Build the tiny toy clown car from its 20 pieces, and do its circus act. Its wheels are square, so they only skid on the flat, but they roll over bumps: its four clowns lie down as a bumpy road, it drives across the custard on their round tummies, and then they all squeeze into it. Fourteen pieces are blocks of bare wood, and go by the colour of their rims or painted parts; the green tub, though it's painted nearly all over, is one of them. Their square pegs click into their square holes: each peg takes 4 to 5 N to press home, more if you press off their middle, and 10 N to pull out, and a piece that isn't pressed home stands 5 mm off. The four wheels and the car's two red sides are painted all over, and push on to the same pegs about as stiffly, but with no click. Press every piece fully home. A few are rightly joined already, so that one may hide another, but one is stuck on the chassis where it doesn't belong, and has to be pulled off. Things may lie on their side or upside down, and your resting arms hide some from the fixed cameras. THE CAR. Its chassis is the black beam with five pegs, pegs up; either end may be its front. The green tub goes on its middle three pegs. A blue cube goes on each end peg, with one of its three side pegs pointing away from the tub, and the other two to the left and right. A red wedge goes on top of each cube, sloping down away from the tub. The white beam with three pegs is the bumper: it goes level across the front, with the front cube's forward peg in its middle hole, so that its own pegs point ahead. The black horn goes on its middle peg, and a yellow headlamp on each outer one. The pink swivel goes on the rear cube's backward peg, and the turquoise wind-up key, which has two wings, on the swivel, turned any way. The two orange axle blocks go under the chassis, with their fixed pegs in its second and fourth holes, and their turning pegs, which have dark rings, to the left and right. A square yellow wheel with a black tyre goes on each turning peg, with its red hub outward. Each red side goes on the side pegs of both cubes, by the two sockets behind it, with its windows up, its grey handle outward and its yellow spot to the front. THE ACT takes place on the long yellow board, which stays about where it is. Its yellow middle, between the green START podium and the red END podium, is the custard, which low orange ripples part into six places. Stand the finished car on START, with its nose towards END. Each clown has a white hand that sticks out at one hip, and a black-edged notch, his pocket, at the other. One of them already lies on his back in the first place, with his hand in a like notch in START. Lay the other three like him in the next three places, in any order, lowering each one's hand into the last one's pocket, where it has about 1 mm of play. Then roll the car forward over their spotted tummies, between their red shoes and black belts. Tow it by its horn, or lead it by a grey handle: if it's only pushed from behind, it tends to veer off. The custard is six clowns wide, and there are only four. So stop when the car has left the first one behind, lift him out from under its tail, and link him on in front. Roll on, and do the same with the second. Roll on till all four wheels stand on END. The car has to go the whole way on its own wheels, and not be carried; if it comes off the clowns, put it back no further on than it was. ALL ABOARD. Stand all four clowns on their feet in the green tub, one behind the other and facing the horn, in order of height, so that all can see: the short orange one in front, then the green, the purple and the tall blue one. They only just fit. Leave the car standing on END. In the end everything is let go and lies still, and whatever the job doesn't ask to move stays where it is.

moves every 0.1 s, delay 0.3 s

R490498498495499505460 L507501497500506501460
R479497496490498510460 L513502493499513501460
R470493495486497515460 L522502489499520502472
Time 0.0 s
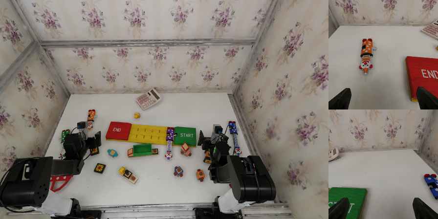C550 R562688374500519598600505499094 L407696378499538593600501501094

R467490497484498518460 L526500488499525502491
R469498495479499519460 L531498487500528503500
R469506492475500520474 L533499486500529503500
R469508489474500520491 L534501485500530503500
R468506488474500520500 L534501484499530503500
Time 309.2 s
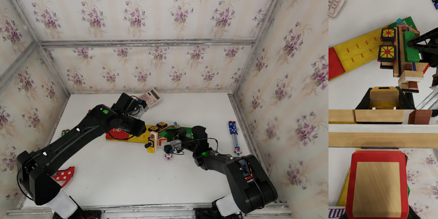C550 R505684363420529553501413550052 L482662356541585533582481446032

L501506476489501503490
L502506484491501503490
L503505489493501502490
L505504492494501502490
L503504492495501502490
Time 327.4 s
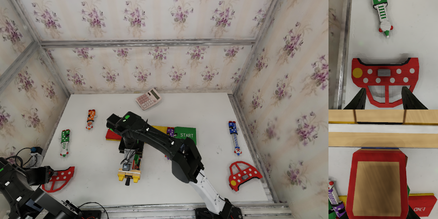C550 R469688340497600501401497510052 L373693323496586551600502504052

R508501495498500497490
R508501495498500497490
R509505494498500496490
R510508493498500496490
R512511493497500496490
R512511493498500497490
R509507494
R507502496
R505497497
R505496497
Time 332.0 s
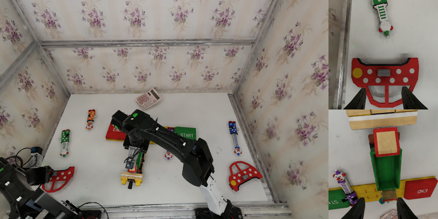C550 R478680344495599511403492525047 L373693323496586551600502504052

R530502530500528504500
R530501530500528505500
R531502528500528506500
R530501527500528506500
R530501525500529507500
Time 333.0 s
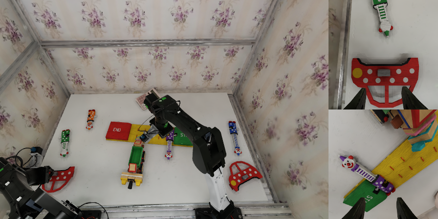C550 R501686366498599511438490578047 L373693323496586551600502504052

R533500520501528507500
R534501519501529507500
R535502517501529507500
R536502516501529507500
R536501515501528507500
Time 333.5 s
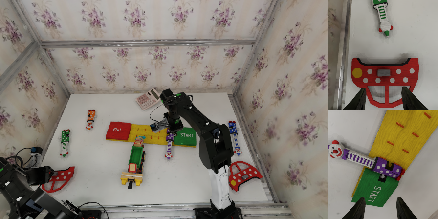C550 R516689376497599512472488595047 L373693323496586551600502504052

R536500514502528507500
R536501512502528507500
R537501511502528507500
R537501510503528507500
R538501510503528507500
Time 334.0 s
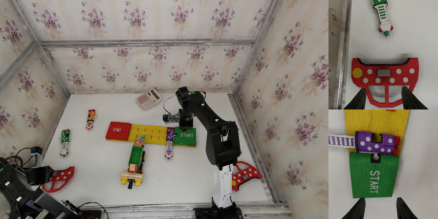C550 R530692381497599512503488599047 L373693323496586551600502504052

R538501508503528507500
R538500508504528507500
R539500506504528507500
R539500505504528507500
R539500504504529507500
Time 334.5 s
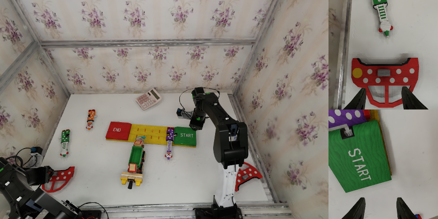C550 R546695385497599514537488592047 L373693323496586551600502504052

R539500503504529507500
R538501501504528507500
R538500501505528507500
R538500499505528506500
R539500498505528506500
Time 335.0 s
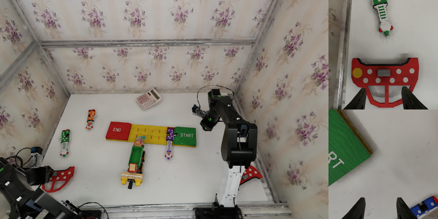C550 R563698386498599516566490574047 L373693323496586551600502504052

R525497500505520505500
R523497499505519505500
R520497499505517505500
R521498497505517505500
R517496498504514504500
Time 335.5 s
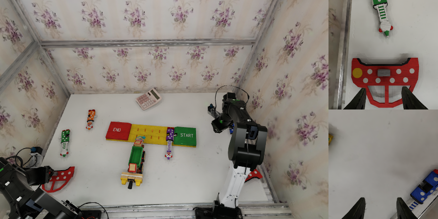C550 R579701385499598518587492548047 L373693323496586551600502504052

R515496499504512503500
R511495500504511503500
R511496499504510503500
R511496498504510502500
R511496498504509502500
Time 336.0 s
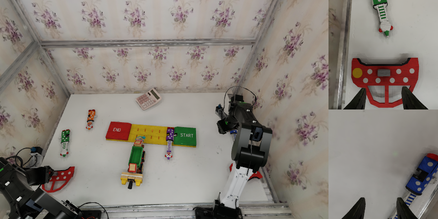C550 R585702383499598519593494535047 L373693323496586551600502504052

R510495499504508502500
R510495500504508502500
R510495500504508502500
R507495500504506502500
R504495500504505502500
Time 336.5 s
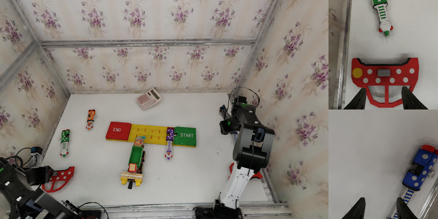C550 R589703383499598520596495527047 L373693323496586551600502504052

R501494501504503501500
R501494501504503501500
R501493502504503501500
R501494501503503501500
R501494501503502501500
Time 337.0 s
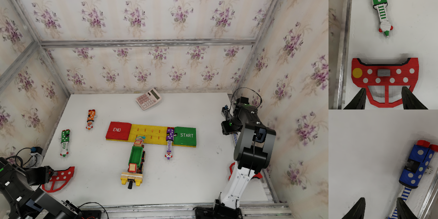C550 R590703382500598520597496523047 L373693323496586551600502504052

R501494501503502501500
R501494501503502501500
R501494501503502501500
R501494501503502501500
R501494501503502501500
R501494501503502501500
R501496501502502501500
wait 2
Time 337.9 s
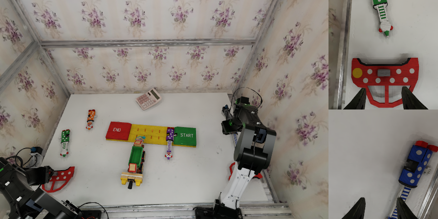C550 R590702382499598522597496522047 L373693323496586551600502504052

hold
R512504496501508501500
R522506493501513502500
R524506491501515502500
R523504493502514502500
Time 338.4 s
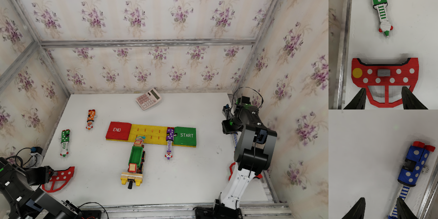C550 R591701382499597523598496520047 L373693323496586551600502504052

R517503495502512502500
R514502496502510502500
R509500499502507501500
R508501499502506501500
R507501499501505500500
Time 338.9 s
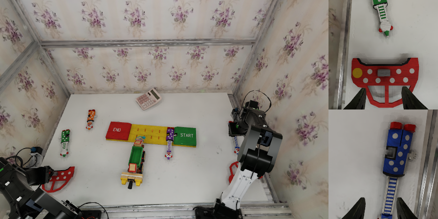C550 R600704379501597523600499502047 L373693323496586551600502504052

R507502498501505501500
R506501498501504500500
R504504499501503500500
R503506501
R502507502
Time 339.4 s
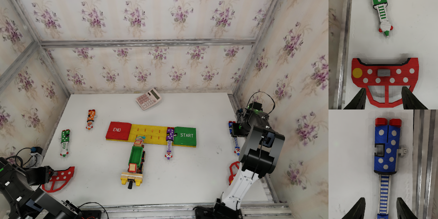C550 R603704378501597524600500495047 L373693323496586551600502504052

R502505503
R502505501
R501505501
R501505500
R501505500
